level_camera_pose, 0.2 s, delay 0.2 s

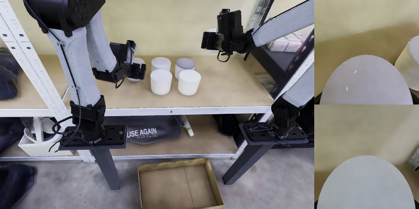R 269 328 724, 5 36 93, 100 1 -6, 89. L -90 444 660, 26 47 84, 95 0 -30, 94. Camera 970, 2 72 69, 100 -3 0
R567582431505536593600501494089 L478611415526547584595500470094

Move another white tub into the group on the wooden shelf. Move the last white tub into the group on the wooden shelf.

R555583424504538592600499497072 L476610409526550582595500470095
